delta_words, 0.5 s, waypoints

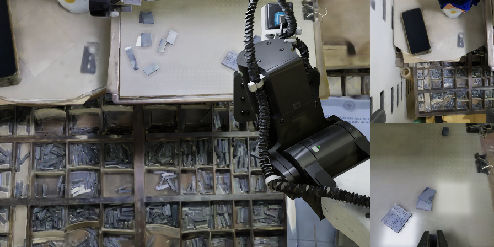R 111 648 296, 0 66 75, 100 -4 3, 7. L -268 494 227, 2 87 49, 100 -2 -1, 94. Camera 799, 0 95 32, 100 0 0

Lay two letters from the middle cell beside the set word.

R left 6 up 4 away 18 tipaway 3 cw 1 tipleft 3 close 3 L right 0
